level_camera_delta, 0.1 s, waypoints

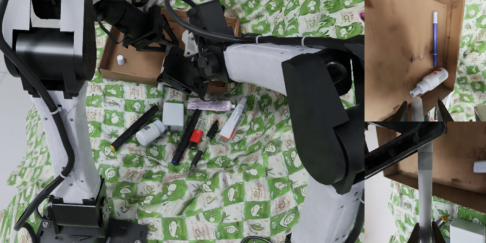R -37 624 460, -60 74 31, 76 65 -7, 12. L -28 616 552, 69 72 7, 72 -67 -17, 31. Camera 713, 0 87 50, 100 0 0

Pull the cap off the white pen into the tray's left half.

R500500500500500500496 L500508499498500502499
